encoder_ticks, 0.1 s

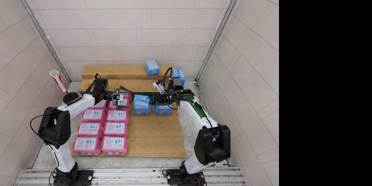R joints 9 91 76 -41 -50 8, 356 -119 225, 24 81 -54, -41 58 70, 71. L joints -18 109 80 -9 69 74, 381 7 217, -5 -97 -22, 79 -17 59, 93. Camera -105 -59 860, 64 0 -77, -1 -100 -1
2153,3084,2917,1578,1478,2134,71,1838,3289,2960,1944,2834,2889,93

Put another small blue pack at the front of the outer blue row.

2154,3088,2918,1579,1480,2134,30,1832,3290,2958,1958,2827,2880,93
